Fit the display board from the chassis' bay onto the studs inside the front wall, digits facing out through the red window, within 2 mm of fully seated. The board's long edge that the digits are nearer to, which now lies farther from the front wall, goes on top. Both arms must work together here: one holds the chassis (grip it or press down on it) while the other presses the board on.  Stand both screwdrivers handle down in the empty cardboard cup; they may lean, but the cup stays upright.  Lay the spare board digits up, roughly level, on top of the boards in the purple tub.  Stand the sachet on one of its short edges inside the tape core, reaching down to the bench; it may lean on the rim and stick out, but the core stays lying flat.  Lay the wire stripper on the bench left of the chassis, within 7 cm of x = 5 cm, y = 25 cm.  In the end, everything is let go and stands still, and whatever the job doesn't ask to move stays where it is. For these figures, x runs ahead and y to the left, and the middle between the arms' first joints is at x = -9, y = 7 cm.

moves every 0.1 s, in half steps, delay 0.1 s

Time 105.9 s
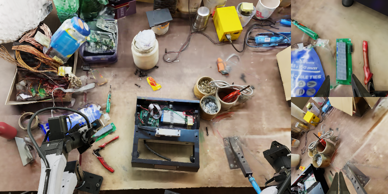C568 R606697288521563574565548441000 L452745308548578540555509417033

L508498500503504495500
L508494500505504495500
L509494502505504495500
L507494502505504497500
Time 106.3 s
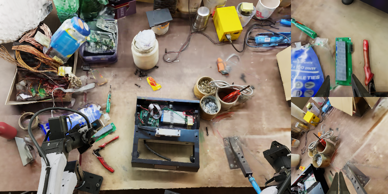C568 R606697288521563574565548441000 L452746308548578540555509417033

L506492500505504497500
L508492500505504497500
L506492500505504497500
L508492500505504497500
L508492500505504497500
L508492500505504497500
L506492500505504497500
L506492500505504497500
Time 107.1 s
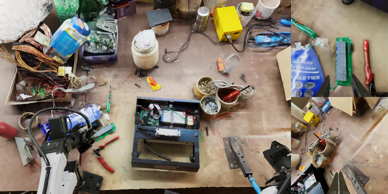C568 R606697288521563574565548441000 L452746308548578540555509417033

L506492500503504497500
L506494500
L506494500
L506494500
L506494500
L506494500
L506494500
L504494501
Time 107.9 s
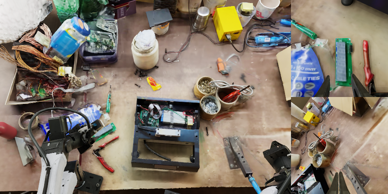C568 R606697288521563574565548441000 L453746308549577540554509417033

L502494501
L502496501
hold
hold
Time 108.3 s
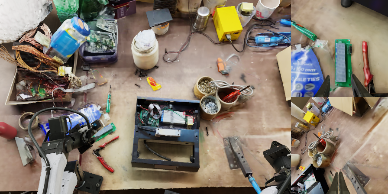C568 R606697288521563574565548441000 L453745308549577540554509416033

hold
L508502506
L516506512
L520514511
L516524504492496500500
L506524500490492501500
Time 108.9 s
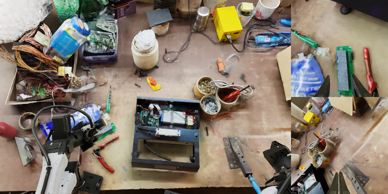C568 R606697288521563574565548441000 L457745311552574542550513415033

L500524500492492502500
L498524501494492502500
L500526500492494502500
L499528498492494502500
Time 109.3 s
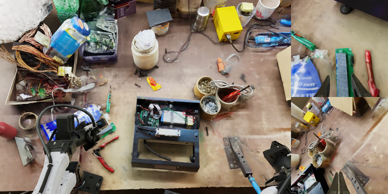C568 R606697288521563574565548441000 L458748311552574542552512415033

L500528500493494504500
L498522499495494503500
L495516497495494503500
L493510498495496503500
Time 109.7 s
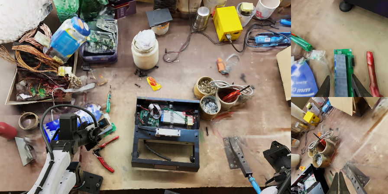C568 R606697288521563574565548441000 L459750312552575541552511415033

L494508500497496503500
L494508500
L494506500
L494506500
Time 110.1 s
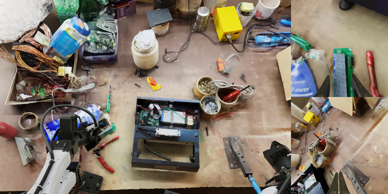C568 R606697288521563574565548441000 L459750311552575541552510415032

L494506500
L494506500
L496506499
L496506499
L496506499
L494506500
L494506500
L494506500
L494506500
L494506500
L496506499
L496506499
L496506499
L494506500
L494506500
L494506500
L496506499
L496506499
L494506500
L494506500497496503495
L496506499497498503495
L496506499499498502490
L494506500499496502490
L494504500499496502490
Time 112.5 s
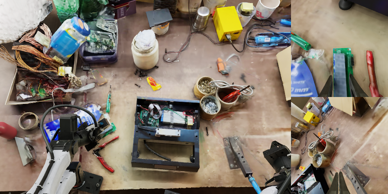C568 R606697288521563574565548441000 L459751311552575541552510415021

L496504499499496502490
L496504499499498502490
L494506500497498503495
L494506500497496503495
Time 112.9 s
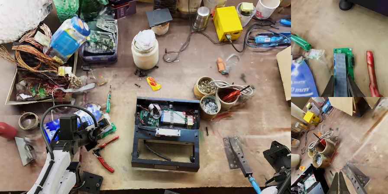C568 R606697288521563574565548441000 L459750311552575541552510415019

L496506499497496503495
L496504501499496502505
L494504502
L494504502
L494504502
L494504502
L494504502
L494504502
L494504500
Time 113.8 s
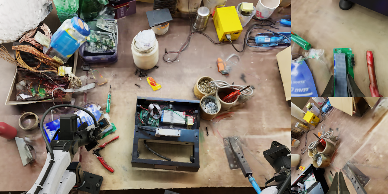C568 R606697288521563574565548441000 L458751312551575541553510416020

L494504500
L496504499
L498504499
L498504499
L496504499
L496504499
L498504499
L498504499
L498504499
L498504499
L498504499
L496504499
L498504499
L498504499
L498504499
L496504499
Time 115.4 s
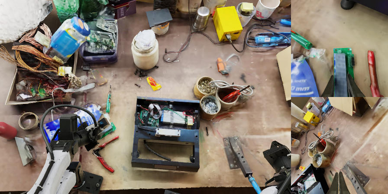C568 R606697288521563574565548441000 L458751312551576541554510416020

L498482499
L498462499
L497444526497492505500
L499430565502486508500
L500432593504478507500
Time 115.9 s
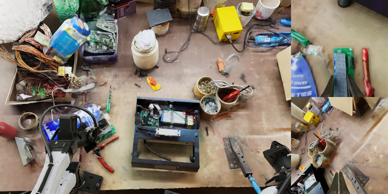C568 R606697288521563574565548441000 L458746312548578539555508417020

L499448598500470508500
L498458600498464509500
L496464578500470506500
L494464580502468506500
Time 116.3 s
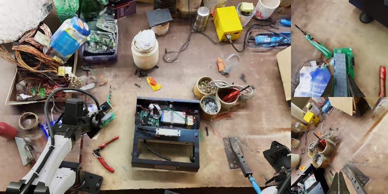C568 R606697288521563574565548441000 L459742324538583542565508424020

L497458590503468505500
L499452606504464507500
L497458583505472505500
L496458584507470504500
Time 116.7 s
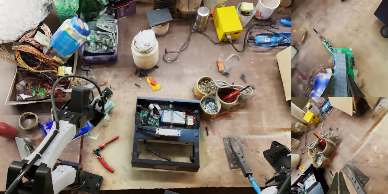C568 R606697288521563574565548441000 L459739336528585545574510434020

L497456590507468504500
L501452605509466504500
L499458581509472504500
L496460580509470504500
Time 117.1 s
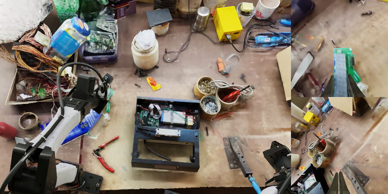C568 R606697288521563574565548441000 L459736348518585549583513446020

L498458587511468503500
L499454604511464503500
L497462575509472502500
L495462576511472501500
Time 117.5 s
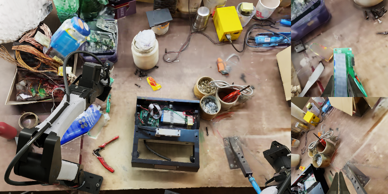C568 R606697288521563574565548441000 L459733359510584554589516458020

L497462582511470503500
L500460599513466503500
L498460602515462502500
L496462600517460502500
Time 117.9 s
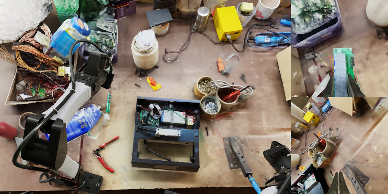C568 R606697288521563574565548441000 L460729373500581558595519474020

L495464599517462502500
L493468599517462502500
L494470601519460501500
L495472597519462501500
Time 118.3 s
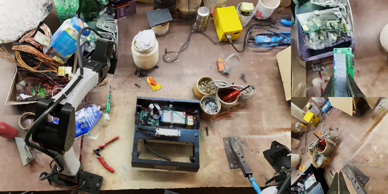C568 R606697288521563574565548441000 L460727388489577563598521493020

L495476597520462499500
L493480597522462498500
L492482593522464498500
L488494588518470499500
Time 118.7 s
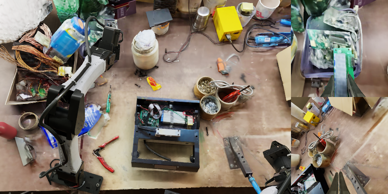C568 R606697288521563574565548441000 L461727403479571567598519511020

L486504587515476500500
L485508568511484501500
L484508550507490502500
L479500539507492502500
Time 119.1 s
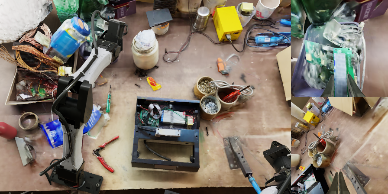C568 R606697288521563574565548441000 L461731411475570567597519517020

L478494541506492500500
L476496544506494500500
L476502542504494501500
L481502530
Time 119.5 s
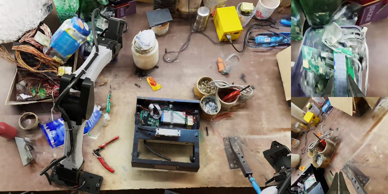C568 R606697288521563574565548441000 L460732415474568568597518519020

L485498521
L486498516
L487498514
L487498514502498501514
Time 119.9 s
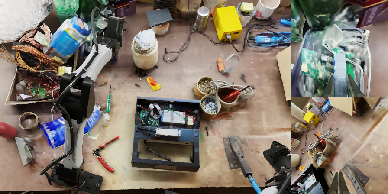C568 R606697288521563574565548441000 L460732416474568568597518519020

L487498514
L487498514501498502496
L485498512501498502491
L487498514
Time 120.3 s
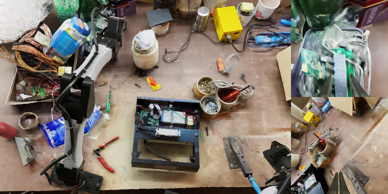C568 R606697288521563574565548441000 L460732416474568568597518519022

L485498514
L487498514
L487498514
L487498514502498501511
L487498514501498502511
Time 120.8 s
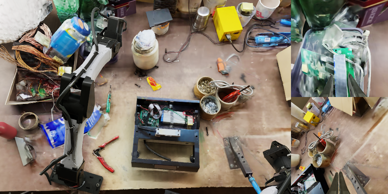C568 R606697288521563574565548441000 L460732416474568568597518519030

L487498514501498502506
L487498514
L487498514
L487496514
L485490514
L486484516
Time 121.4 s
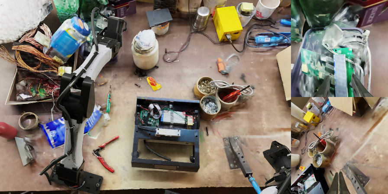C568 R606697288521563574565548441000 L460732416474569568597518519033

L486472518
L485462521
L485456521
L485454521
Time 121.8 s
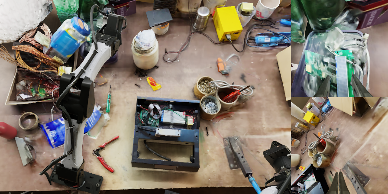C568 R606697288521563574565548441000 L459727416474569568596518519033

L487470520
L488486518
L487500514
L487504512
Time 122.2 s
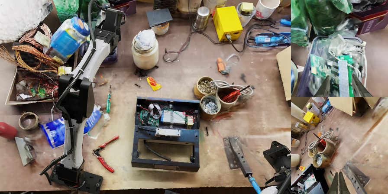C568 R606697288521563574565548441000 L459724417474568568596517520033

L487500512
L490498509
L492494508
L494494508
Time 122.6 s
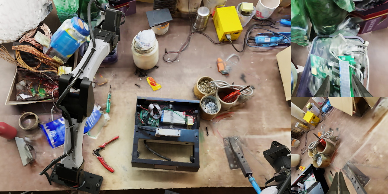C568 R606697288521563574565548441000 L458724418473568568596518520033

L494494508
L494496508
L494496508
L495498505
L495498505
L495498505
L495498505
L497500505
L497500505
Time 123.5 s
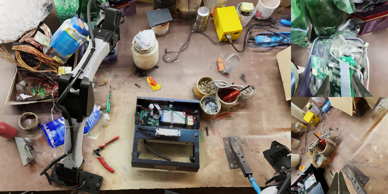C568 R606697288521563574565548441000 L458724419473568568596518520033

L497500503
L497500503
L497500503
L497500503
L497500503
L497500503
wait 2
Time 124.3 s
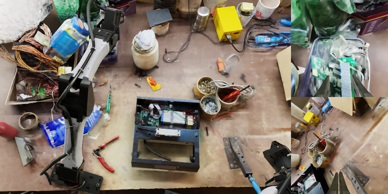C568 R606697288521563574565548441000 L458724419473568568596518520033

hold
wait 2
L506488482498500501500
L511476464496502499500
L512486437484506496500
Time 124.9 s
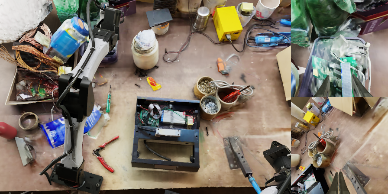C568 R606697288521563574565548441000 L457725418472569567596519520033

L515492415478510494500
L518488412478512489500
L522490411478512487500
L523498407476512486500
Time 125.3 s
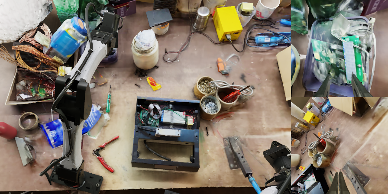C568 R606697288521563574565548441000 L457728406476579556597520513033

L525504408476512486500
L525506406474512486500
L526506404473512484500
L525504408475510484500
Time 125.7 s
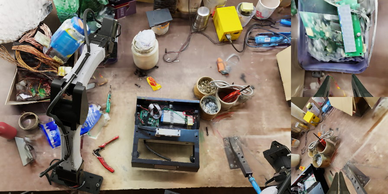C568 R606697288521563574565548441000 L458733390483590540599516504033

L525506406475510484500
L524508403473508484500
L524508405471508485500
L525508406473506484500
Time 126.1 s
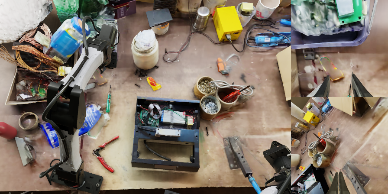C568 R606697288521563574565548441000 L460737377490597524599511498033

L524508411475506484500
L521506418477504485500
L520500428482504486500
L517494448489502490500
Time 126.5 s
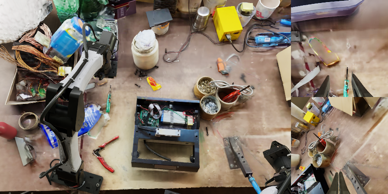C568 R606697288521563574565548441000 L461740368495599512600506496033

L516498459494502491500
L514502465496502493500
L512506466495502495500
L513504470497502495500
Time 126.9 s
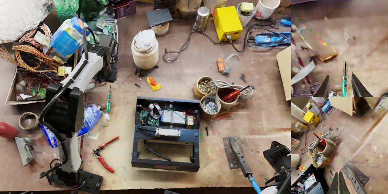C568 R606697288521563574565548441000 L461742364497600508600504495033

L511504472
L511506472497502495500
L511506472
L512504474
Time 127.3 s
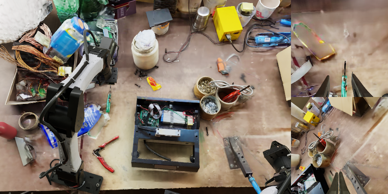C568 R606697288521563574565548441000 L462744363498600506600502495033

L510502475
L508496477
L509492481
L509492481
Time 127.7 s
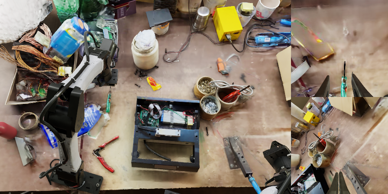C568 R606697288521563574565548441000 L462746362498600505600502495033

L507490481
L507490481
L507490481
L508490483
L509490481
L509488487
L508488490
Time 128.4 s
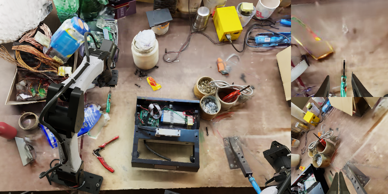C568 R606697288521563574565548441000 L462746361498600505600502495033

L506488490
L506488490
L506488490
L506488490
L506488490
L506490492
L503496495
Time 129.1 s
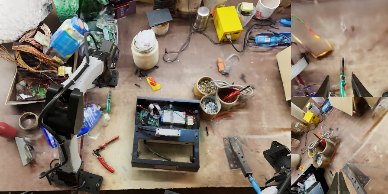C568 R606697288521563574565548441000 L463744360499600506600501494033

hold
hold
hold
hold
hold
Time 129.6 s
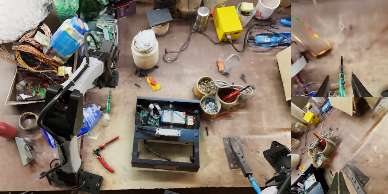C568 R606697288521563574565548441000 L463744360499600506600501494033

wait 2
L502506499
L502512501
L502514499
L504518499
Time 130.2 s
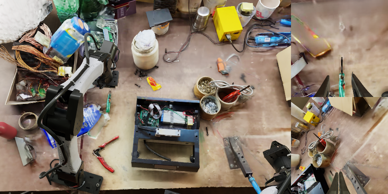C568 R606697288521563574565548441000 L463745360500600507600501494033

L504522499
L503522497
L501526496494500502500
L501530496492500502500
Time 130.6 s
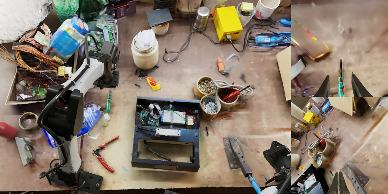C568 R606697288521563574565548441000 L463746361500600508600500494033

L501532496494500502500
L501538496494500502500
L500544492492500502500
L500542492490500503500
